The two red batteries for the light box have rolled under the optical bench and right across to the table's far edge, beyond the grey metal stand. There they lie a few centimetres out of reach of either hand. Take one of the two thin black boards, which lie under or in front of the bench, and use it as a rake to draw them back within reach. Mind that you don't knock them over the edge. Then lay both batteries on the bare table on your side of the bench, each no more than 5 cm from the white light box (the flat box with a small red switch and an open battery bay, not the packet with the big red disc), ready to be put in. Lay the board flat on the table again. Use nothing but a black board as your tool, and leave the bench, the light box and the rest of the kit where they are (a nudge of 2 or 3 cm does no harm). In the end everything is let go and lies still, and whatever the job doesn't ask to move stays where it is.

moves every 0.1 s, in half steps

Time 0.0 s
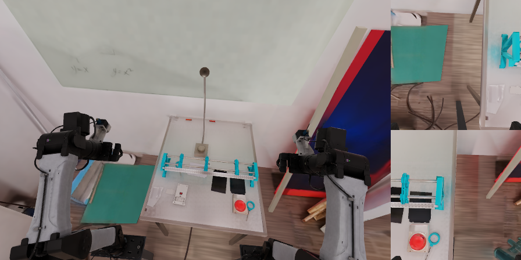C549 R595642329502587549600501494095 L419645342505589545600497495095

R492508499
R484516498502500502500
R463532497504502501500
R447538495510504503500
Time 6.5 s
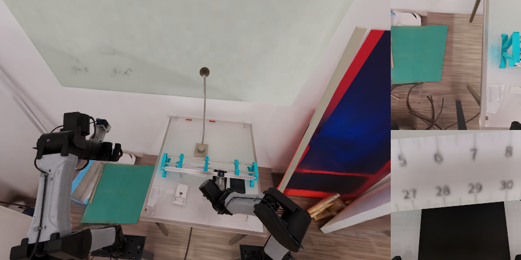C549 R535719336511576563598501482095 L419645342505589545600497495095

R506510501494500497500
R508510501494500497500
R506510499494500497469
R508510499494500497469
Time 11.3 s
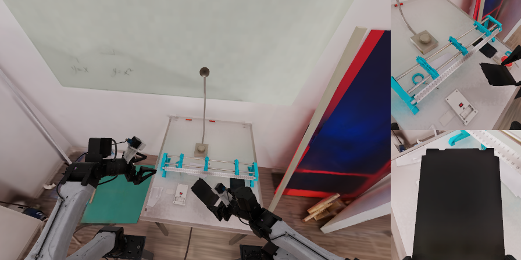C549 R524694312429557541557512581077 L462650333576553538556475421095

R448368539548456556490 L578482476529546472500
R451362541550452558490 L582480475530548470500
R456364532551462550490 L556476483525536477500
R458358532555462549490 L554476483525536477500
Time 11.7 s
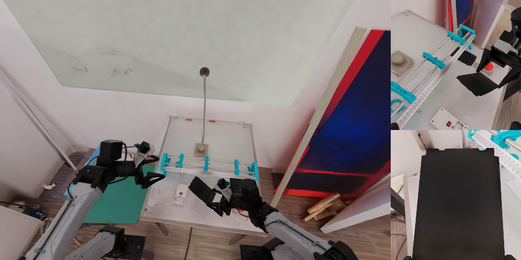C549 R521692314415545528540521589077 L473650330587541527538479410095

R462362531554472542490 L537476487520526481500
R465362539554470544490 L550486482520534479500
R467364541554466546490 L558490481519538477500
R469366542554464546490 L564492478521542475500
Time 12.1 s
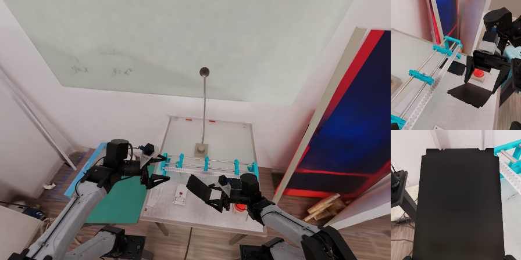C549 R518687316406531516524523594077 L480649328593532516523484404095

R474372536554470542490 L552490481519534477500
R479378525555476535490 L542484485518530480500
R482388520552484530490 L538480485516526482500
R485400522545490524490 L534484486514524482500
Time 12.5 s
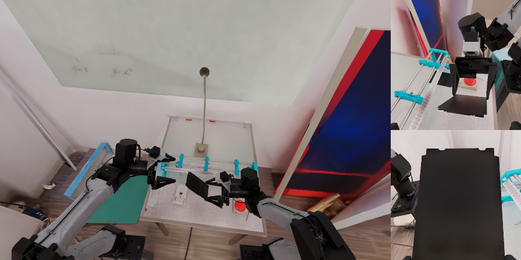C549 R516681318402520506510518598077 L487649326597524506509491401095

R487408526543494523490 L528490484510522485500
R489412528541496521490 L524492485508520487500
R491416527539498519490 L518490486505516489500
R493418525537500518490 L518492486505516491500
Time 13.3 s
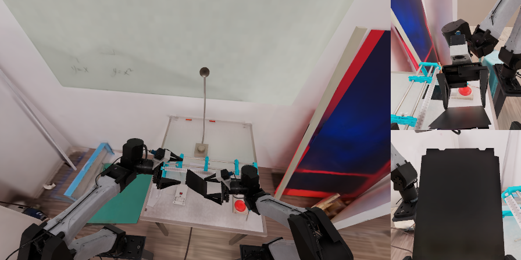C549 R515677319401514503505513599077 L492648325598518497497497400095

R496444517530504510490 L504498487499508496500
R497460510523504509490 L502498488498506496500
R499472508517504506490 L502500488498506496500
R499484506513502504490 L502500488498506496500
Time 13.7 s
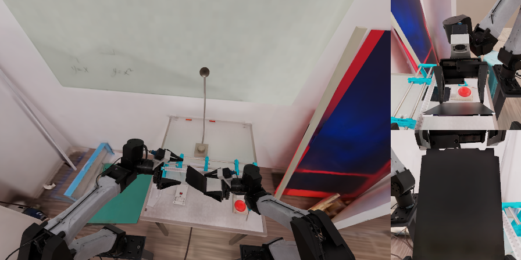C549 R514671321401509505505503600077 L493648325599516496496497400095

R501492504506502501490 L501498490498506498500
L501496494
L499496496
hold
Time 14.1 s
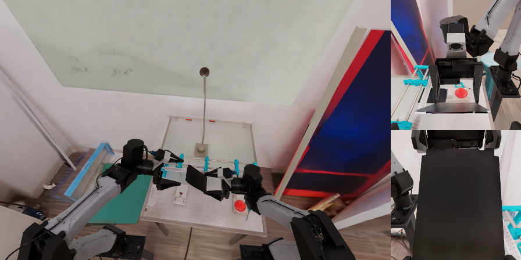C549 R514670321401509506506501600077 L493648324599515493494497400095

hold
hold
hold
L500496502
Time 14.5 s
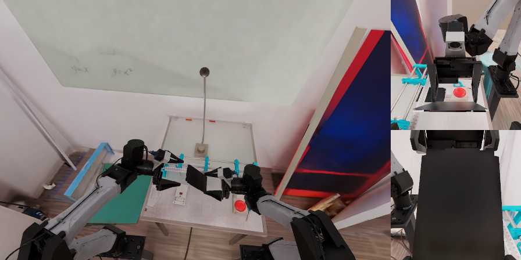C549 R514670321401509506506501600077 L493649323598516493494495400095

L501496504
L501496504
L500496502
hold
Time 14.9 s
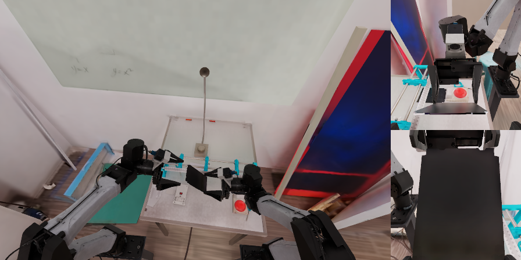C549 R514670321401509506506502600077 L493648323599516493494496400095

hold
hold
L506504503501500504500
L514506502499502508500
L527514503498502514500
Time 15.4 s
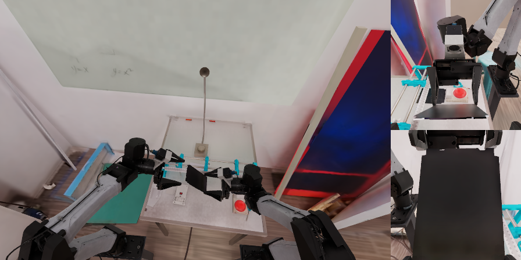C549 R514670321401509506506502600077 L494648323598517491492496400095

L531522504496502519500
L527526505496498519500
L521528505498496514500
L516528502499496510500
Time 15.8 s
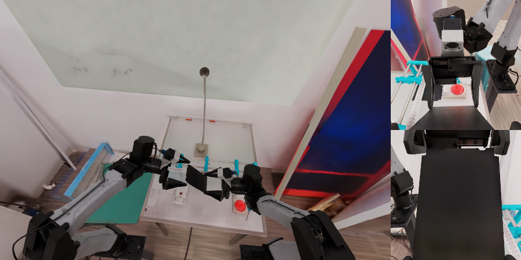C549 R514670321401509506506502600077 L499650323597523489490495401095

L515522504499496508500
L515520506499496506500
L511516507501496504500
L511514507
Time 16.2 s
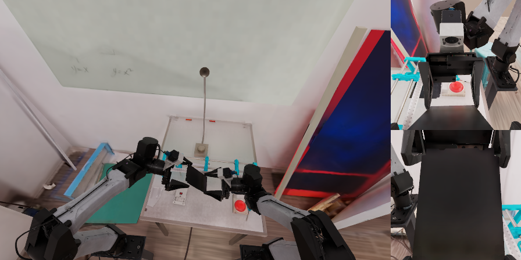C549 R514670321401509506506502600077 L501652323596526488490494401095

L513512506
L513514504
L509516505498494502500
L505516505496494502500
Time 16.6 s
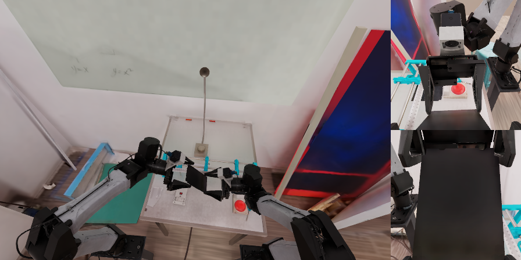C549 R514670321401509506506502600077 L503652323596526489490496401095

L501516506496494502500
L501518504496496502500
L500518502494496503500
L500518502494496503500
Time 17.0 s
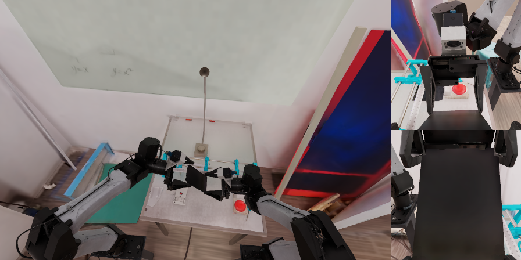C549 R514670321401509506506502600077 L503652323596526490490496401095

L500516502496496502500
L500512502
L500504502
hold
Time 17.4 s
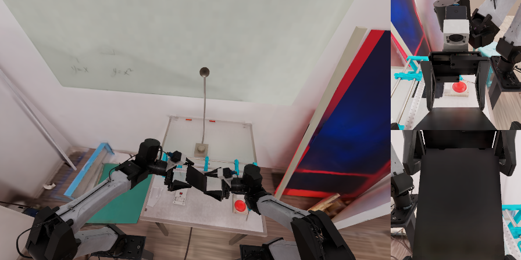C549 R514670321401509506506502600077 L503654323596527491492495400095

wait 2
L502502498
L506502497
L506502497500502500470
L504502499500500500470
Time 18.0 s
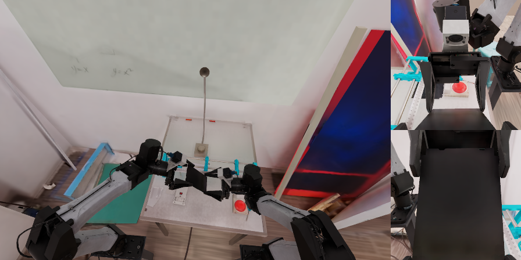C549 R514670321401509506506502600077 L503654323596527491492495400080

L500500502500500500484
L500500500498500500487
L500500500498500500487
L500500500498500500487
R500500502500500500518
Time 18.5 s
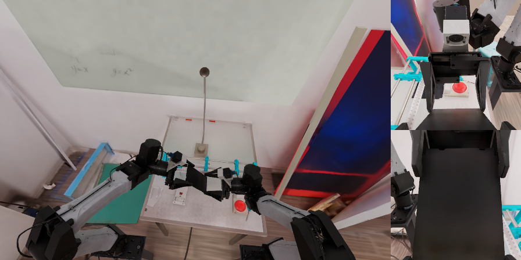C549 R514670321401509505506502600077 L504654323596527491492495400079

R500500502500500500518
R498500502500500500513
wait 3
R512502498
R522500499
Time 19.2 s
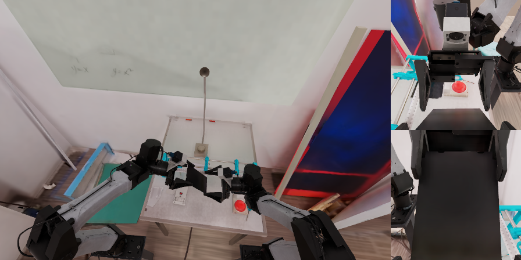C549 R515670322401509507507501600094 L504654323596527491492494401079

R546498496498500500500
R563498490496498501500
R555498491482502502500 L495498511502496500490
R539504493468504504500 L491500521502492500490
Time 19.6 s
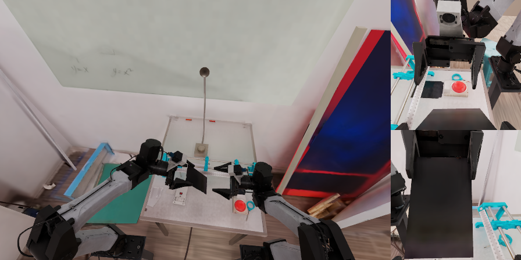C549 R524667325401508513513501599094 L504654323596527491492494401078

R522506497455508508500 L482502549502482500490
R517506504445514509500 L473504572502474500490
R516502512443518511500 L467506591504466499490
R516496518443522513500 L468508597504464499490
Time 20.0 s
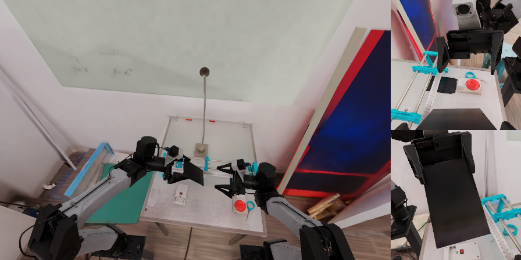C549 R527666326402507517518519596094 L500655331596527500502493400078

R517496522444524517500 L468506597504462499490
R519496524442524519500 L466506599504462499490
R521492524444524521500 L467506601504462499490
R521488526446524523500 L465504603506462499490
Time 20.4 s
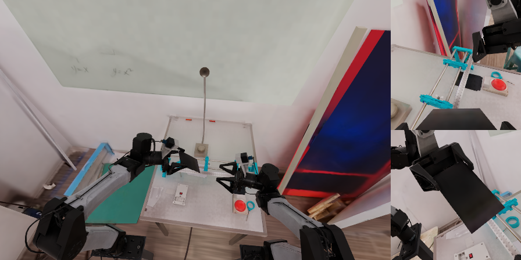C549 R529663331404504528526547584094 L495658346594528519522493403078

R521486524447524525500 L467500605506460499490
R523486521447524529500 L467494607508460499490
R525486519449522531500 L468488609510460499490
R525484519450522533500 L468486611510460499490
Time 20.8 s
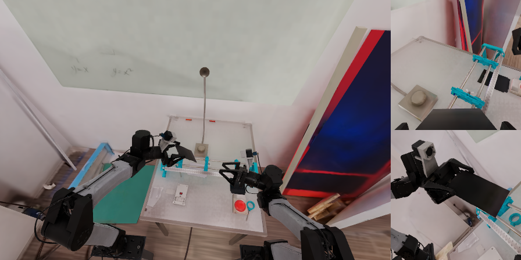C549 R532659335408500538527569567094 L490661360589530535539493408078

R527480519452520534500 L470488613508460499490
R527478519454520536500 L470490613508458501490
R528478517456520538500 L472492612508458501490
R528478515457518540500 L470494613506458501490
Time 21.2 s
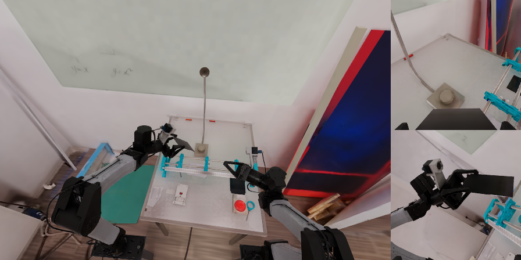C549 R535655338412495546522584551094 L488663373582532548552493415078

R528476515457516542500 L470494615506458501490
R530474514459516542500 L470496615504458503490
R523478509466514537500 L472498612504458503490
R519484506474512530500 L474500612504458503490
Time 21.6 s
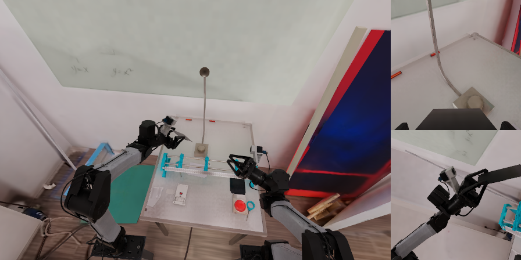C549 R539650341417488555507595531094 L485666390570535562568494427078

R512494502482508518500 L476506610502458504490
R508502501489504511500 L480510609501460504490
R506506497493504507500 L481512607499460506490
R506506497497502504500 L483514603497460506490
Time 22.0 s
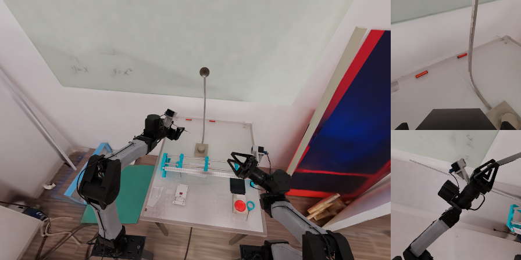C549 R540648341419486557502597526094 L483669406557537574580495441078

R506510497 L484520597495460507490
R503510496 L487522586493464507490
R502510498 L486520566495470505490
R500506500 L485518556495474505490
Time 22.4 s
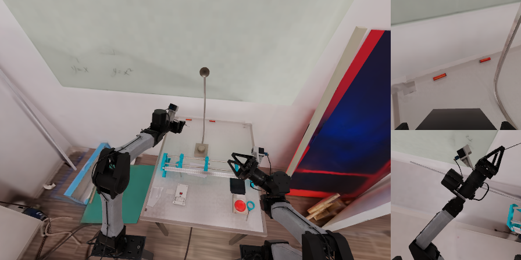C549 R540649341420486558501597525094 L482672418544541580588496453078

L486516548497476504490
L490512548496478502490
R500504500 L491512539496482502490
R500504500 L492512533496484502490
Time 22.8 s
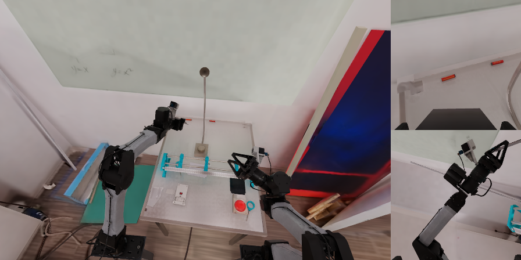C549 R540649341420485558501597525094 L481674424537543582592497460078

L493510525498488502490
L495508525500488502490
L495508525500488502490
L497506527500488502490
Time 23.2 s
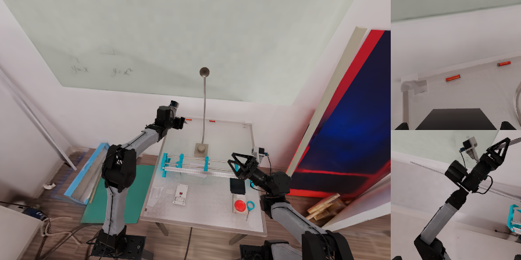C549 R540649341420485558501597525094 L481675427534545583593497464078

L497508527500488502490
L497506521500490502490
L496504517500492500490
L496504513
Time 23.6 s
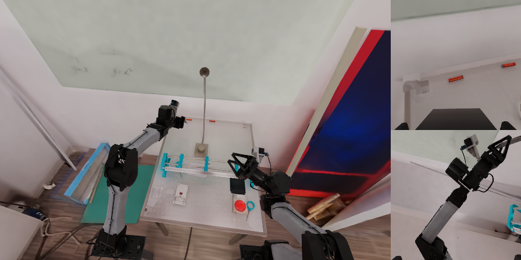C549 R540649341420485558501597525094 L481676428531546583594497466078

L495502511
L497500510
L497502510
L497500510
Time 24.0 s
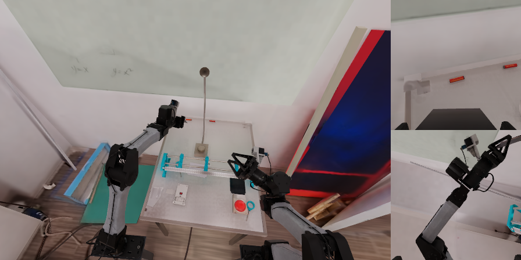C549 R540649341420486558501597525094 L480676429530546584594497467078

L499500506
L501498504
L500496502
L502496502
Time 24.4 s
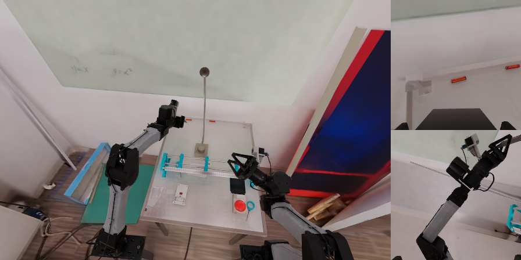C549 R540649341420486558501597525094 L480676430529546584595497468078

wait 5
L503500510504502499490
L506504519506502499490
L517512540512502496490
L523518557516502496490
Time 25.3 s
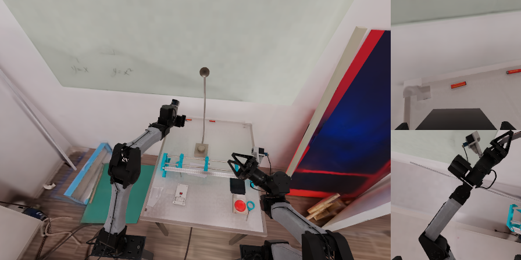C549 R540649341420486558501597525094 L482678434530542586595497468078

L529524567520502495490
L529524571519502494490
L531516571521502493490
L531510571523502493490
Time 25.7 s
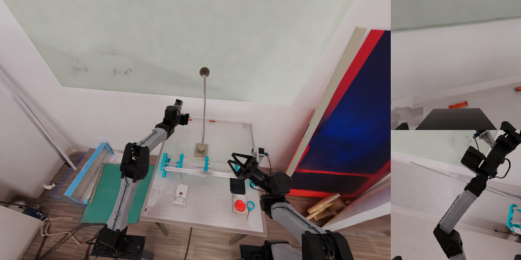C549 R540649341420486558501597525094 L487684446531534589595497468078

L528518563519502494490
L525534555516502496490
L516558534506502499490
L508578515
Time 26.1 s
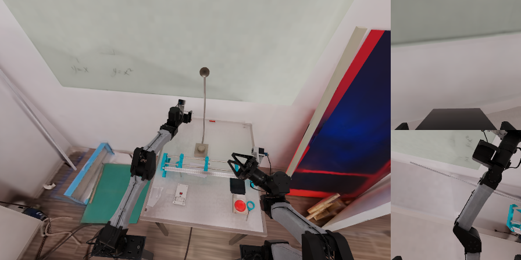C549 R540649341420486558501597525094 L490689455533524591594497467078

L502580502493502505490
L500560500494502503490
L500540502
L500526502
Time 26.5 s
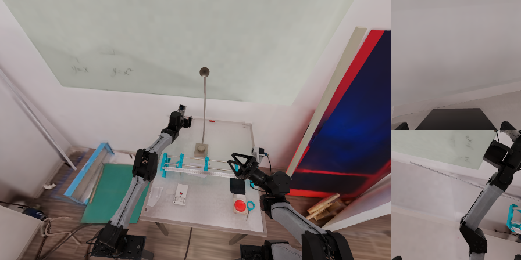C549 R540649341420486558501597525094 L490700455532528590594497467078

L500512502
L500512500
L498510498496500502490
L498508496494500503490
L495504489487502506490
L493500479481502508490
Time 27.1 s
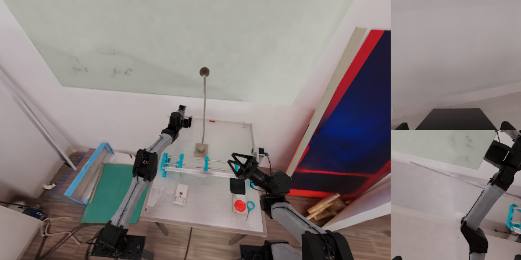C549 R540649341420486558501597525094 L491700455532527591594497467078

L487494463469502512490
L481492446458500517490
L475490431450500518490
L470490419448502519490
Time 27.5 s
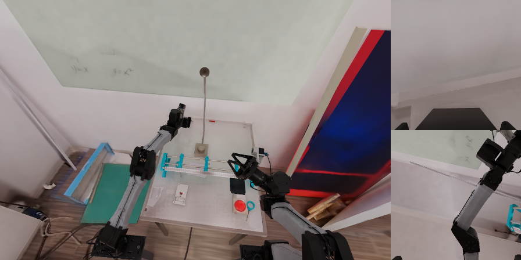C549 R540649341420486558501597525094 L489698450530542585595498467078

L469494411450502518490
L466496408454502518490
L466500406460502515490
L464500404465502512490
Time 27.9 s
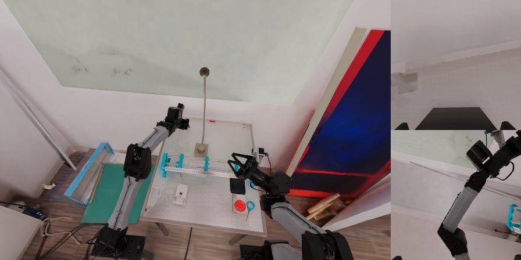C549 R540649341420486558501597525094 L485697439527559576595498468078

L466502406473500509490
L466504410481500506490
L470504421486500504490
L475504433490500503490
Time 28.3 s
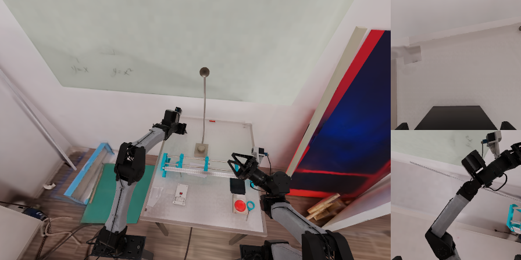C549 R540649341420486558501597525094 L481696428526564572595498468079

L482504450492500503490
L485504460494500501490
L490492471492502501490
L491482477492502501490
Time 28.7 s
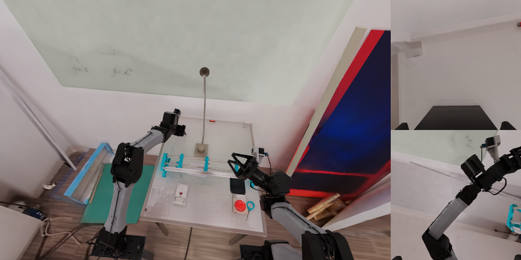C549 R540649341420486558501597525094 L480696425526564573595498468079

L493454479490502499490
L494428481489502495490
L495402474490502485490
L494388467493504477490
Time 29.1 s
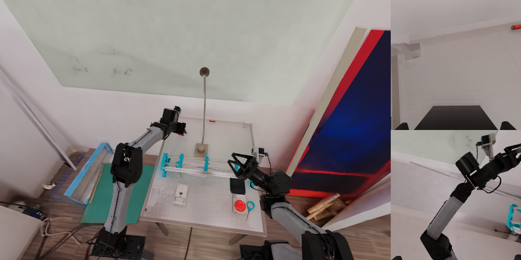C549 R540649341420486558501597525094 L481691424528566570594495467078

L492382455492504471490
L488374455492504467490
L487374449493504463490
L493380442491506459490
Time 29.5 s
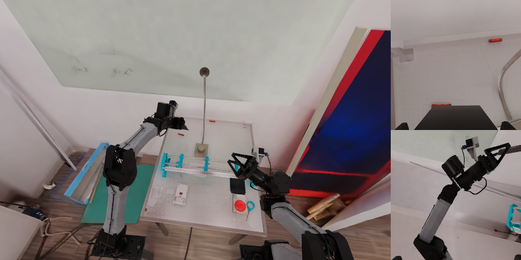C549 R540649341420486558501597525094 L481676420538563568592480466078

L501392429490508455490
L507410414486508451490
L514434403484510450490
L520442405487510447490
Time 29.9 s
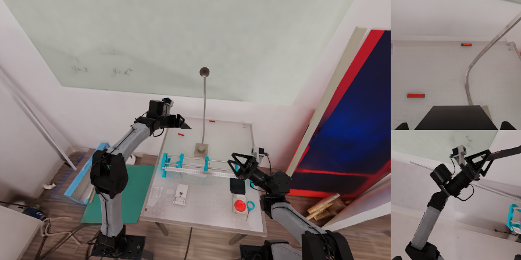C549 R540649341420486558501597525094 L483666409553557563585458467078

L522446404491508447490
L524444406495508446490
L527438408497508444490
L533434409499508444490
